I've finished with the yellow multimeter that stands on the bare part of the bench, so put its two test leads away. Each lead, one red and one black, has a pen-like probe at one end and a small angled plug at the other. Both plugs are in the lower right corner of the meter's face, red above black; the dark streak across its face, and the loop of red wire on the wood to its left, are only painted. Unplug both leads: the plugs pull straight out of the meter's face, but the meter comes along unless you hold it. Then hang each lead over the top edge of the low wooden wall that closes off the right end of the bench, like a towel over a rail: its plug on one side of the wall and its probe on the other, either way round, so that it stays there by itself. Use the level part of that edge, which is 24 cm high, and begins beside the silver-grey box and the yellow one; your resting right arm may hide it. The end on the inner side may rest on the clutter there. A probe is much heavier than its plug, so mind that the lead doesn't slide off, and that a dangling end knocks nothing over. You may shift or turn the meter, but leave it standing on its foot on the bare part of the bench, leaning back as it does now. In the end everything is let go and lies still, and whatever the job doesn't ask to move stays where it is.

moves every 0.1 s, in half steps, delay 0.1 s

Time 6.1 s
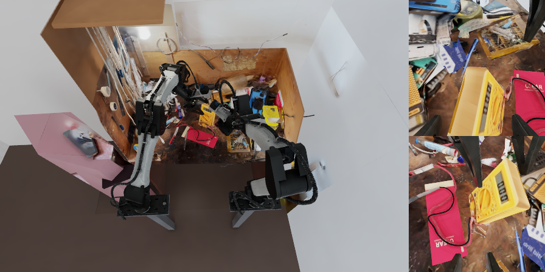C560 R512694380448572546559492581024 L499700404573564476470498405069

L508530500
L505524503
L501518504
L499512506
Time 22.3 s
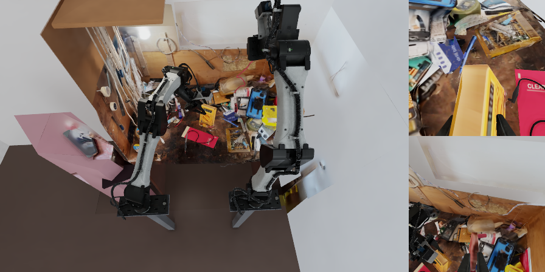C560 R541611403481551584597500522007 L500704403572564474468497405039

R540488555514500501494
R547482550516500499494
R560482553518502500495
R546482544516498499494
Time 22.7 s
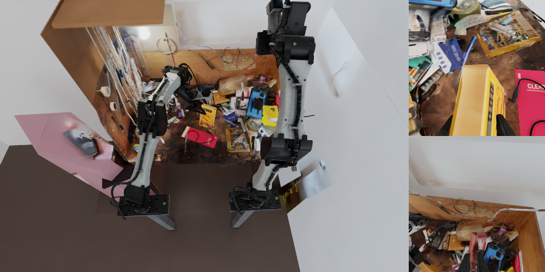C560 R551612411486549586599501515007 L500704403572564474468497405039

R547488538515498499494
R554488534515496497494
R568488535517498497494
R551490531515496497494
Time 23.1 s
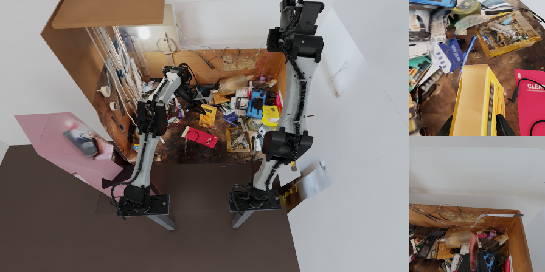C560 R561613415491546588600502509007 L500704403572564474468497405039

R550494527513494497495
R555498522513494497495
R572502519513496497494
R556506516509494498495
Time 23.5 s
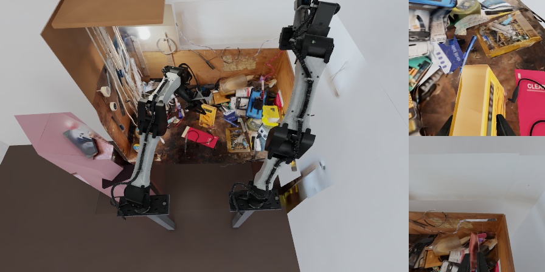C560 R573612417495542591600501505007 L500704403572564474468497405039

R551516519507492497495
R555522520507490497494
R570522517507492497495
R556518514507494497495
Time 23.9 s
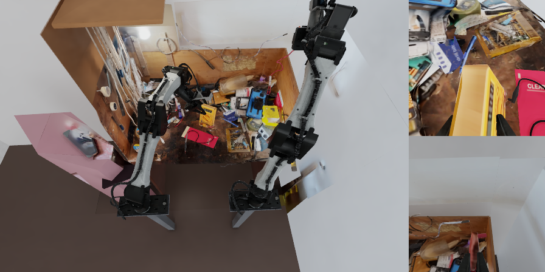C560 R584612417498539592600501501007 L500704403572564474468497405039

R554520515505492497495
R554520515507492497495
R569522514507492497495
R556516514507492497495
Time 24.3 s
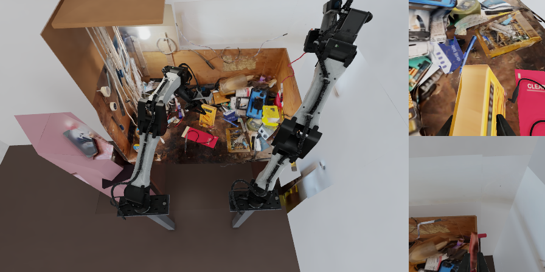C560 R595615417501539592600502498007 L500704403572564474468497405039

R552526513503492496495
R549528512501490496495
R557530510501492496495
R558548506495492497495
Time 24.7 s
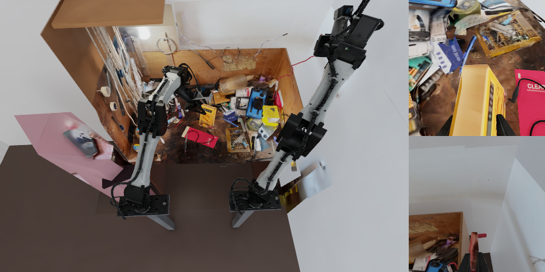C560 R606621418503540591600503495007 L500704403572564474468497405039

R546568505486492499495
R531580506482490500495
R516590503475488503495
R510598500471488504495
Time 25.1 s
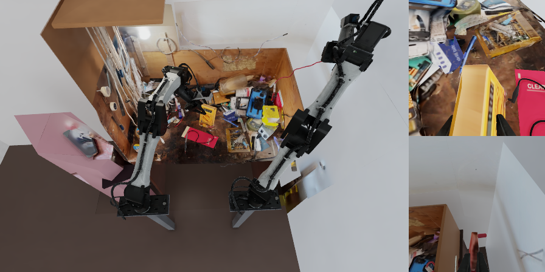C560 R615630419504546589600503494007 L500704403572564474468497405039

R507602497468490506495
R505608495466490507495
R504612491464492507495
R504610491464492505495
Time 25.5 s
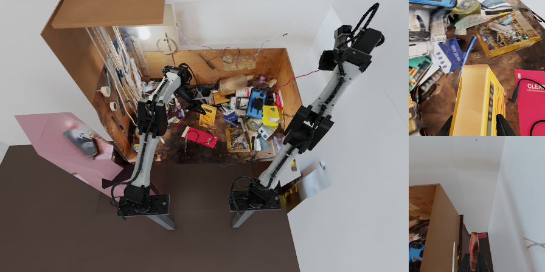C560 R616643419500558581600506496007 L500704403572564474468497405039

R498612489464492507495
R492612490463492509495
R489596492467492510495
R486594491467492510495
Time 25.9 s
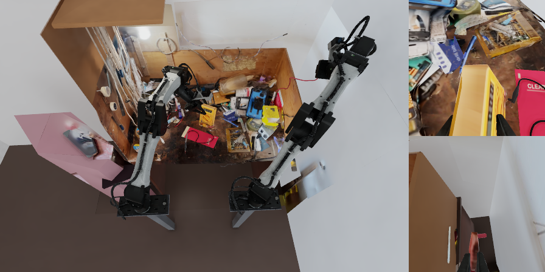C560 R617655418498569573600508496007 L500704403572564474468497405039

R477588491469492510495
R471584492471490510495
R475566493478490510495
R479562492480492510495
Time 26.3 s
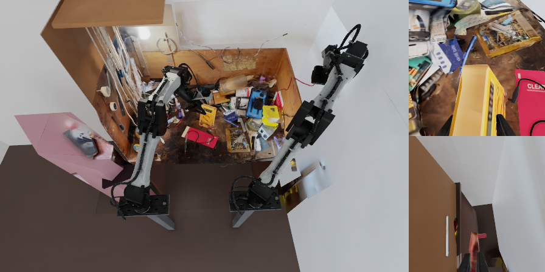C560 R616667418494578563599512495007 L500704403572564474468497405039

R481556492482492509495
R481552492482492509495
R479550494482492507495
R481550494482492507495
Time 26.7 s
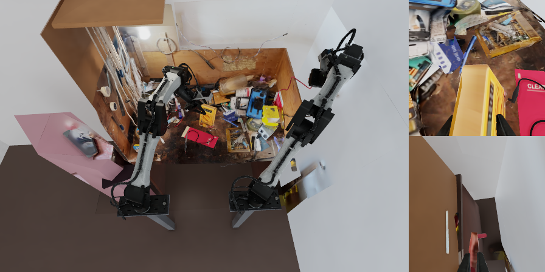C560 R615671418492580559599514495007 L500704403572564474468497405039

R481548492484492507495
R483546492484492509495
R484546490484492509495
R484544490484492507495
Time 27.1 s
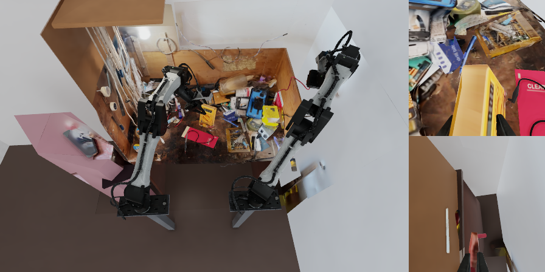C560 R614674418490583556599515495007 L500704403572564474468497405039

R484540489486492507495
R486536489489492506495
R488532489491492506495
R488532491491494506495
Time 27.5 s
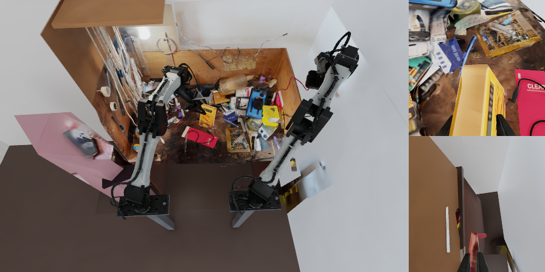C560 R614675418489583554599516495007 L500704403572564474468497405039

R488532491491494506495
R488532491491494506495
R488532491491494506495
R489528492491494504495
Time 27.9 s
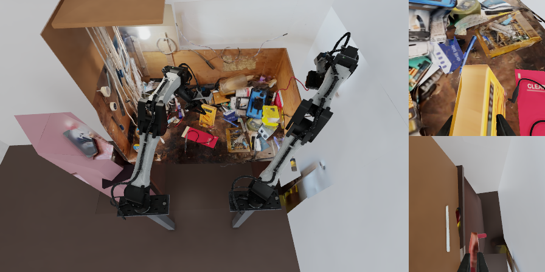C560 R614676418488584553599516496007 L500704403572564474468497405039

R491520494493496505495
R495512495
R498506498
hold
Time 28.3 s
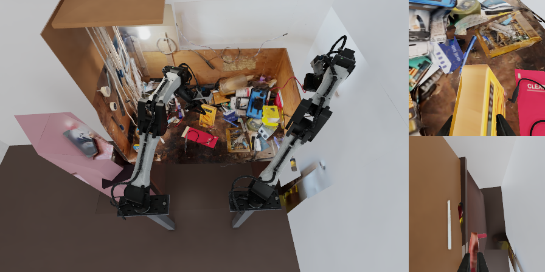C560 R612680417485586549598518498007 L500704403572564474468497405039

hold
hold
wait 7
R500498502502500500520
R502496500502500500520
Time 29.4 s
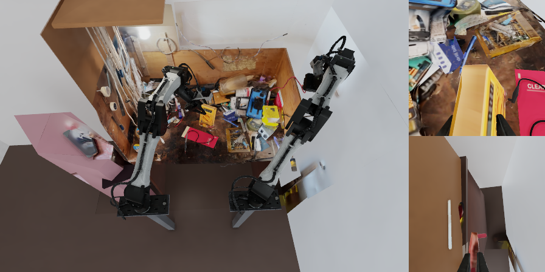C560 R612680417485586549598518498007 L500704403572564474468497405039

R500498500502500500515
R500496502
R500496500
R500496500
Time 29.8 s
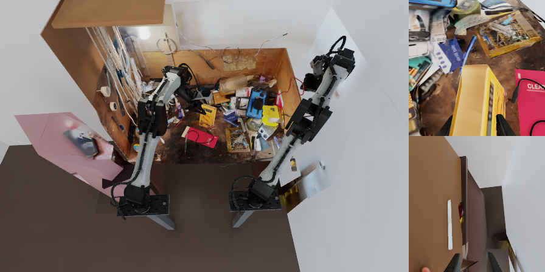C560 R612680417485586549598518498025 L500704403572564474468497405039

hold
hold
R506474520516502493500
R513448537531504488500
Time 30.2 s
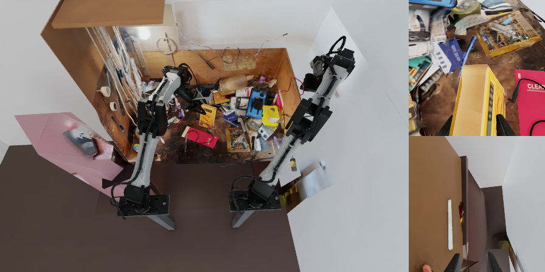C560 R611680417485586549598518498025 L500704403572564474468497405039

R510400539544502483500
R505340536559500480500
R503336527553500480500
R496320518555496481500
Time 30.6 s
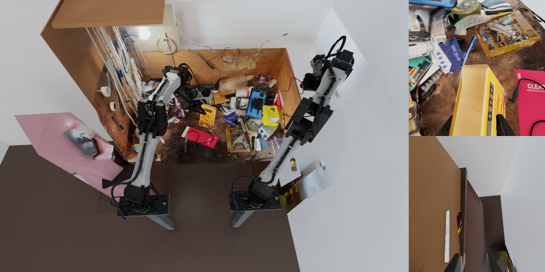C560 R612677421487580559599515501025 L500704403572564474468497405039

R494324511554494485500
R462342496548482487500
R431350486543472489500
R405382476531464488500
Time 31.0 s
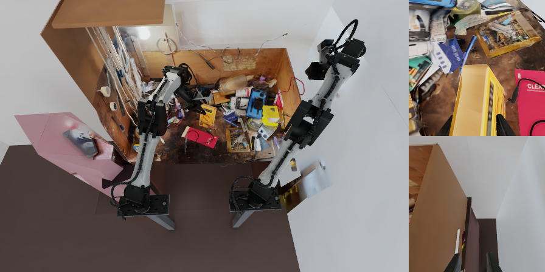C560 R610659422487567573599510508025 L500704403572564474468497405039

R397410473523460488500
R395440472515460489500
R390460471506460491500
R389470465502460492500
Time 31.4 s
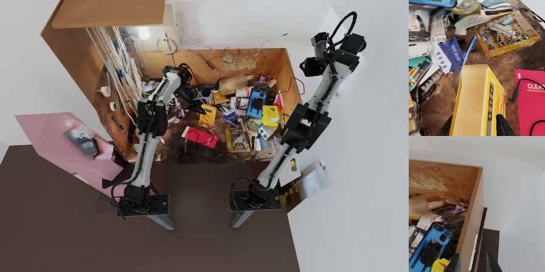C560 R600649420478560577597505523025 L500704403572564474468497405039

R390468459502462492500
R390472451502464492500
R391474447502466492500
R392478447502468492500
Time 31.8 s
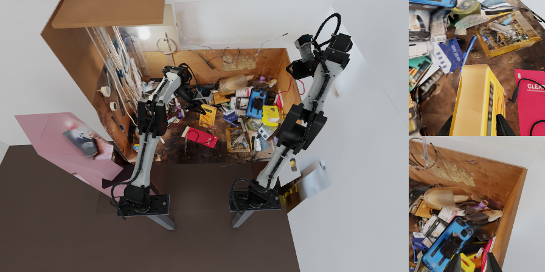C560 R584650417465563569591505542025 L500704403572564474468497405039

R419476457504476493500
R425486458504480493500
R424496454504484493500
R414504450502484492500
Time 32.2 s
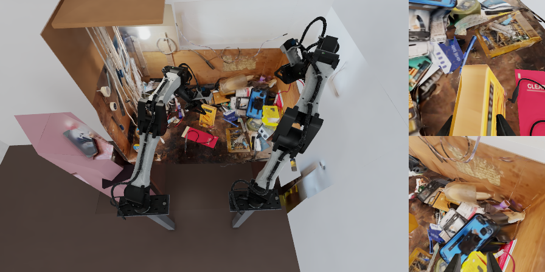C560 R572653411457565563585505552025 L500704403572564474468497405039

R435488466508488491500
R446488473511492488500
R451500471511496486500
R445516462507496485500
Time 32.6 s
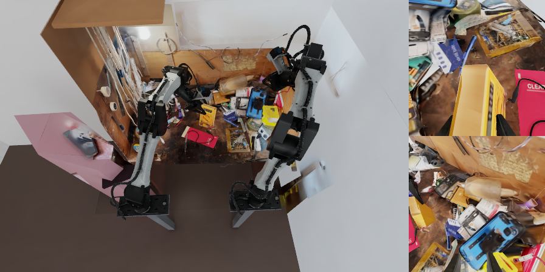C560 R561656406452566557581508558025 L500704403572564474468497405039

R456502475509498486500
R461500480511502488500
R460506477509504488500
R447520469504504489500
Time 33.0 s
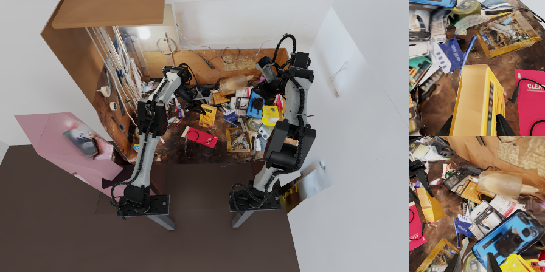C560 R552662400451568554578506563025 L500704403572564474468497405039

R461504480506504489500
R465504483508506489500
R465510481508506489500
R451522469506506489500
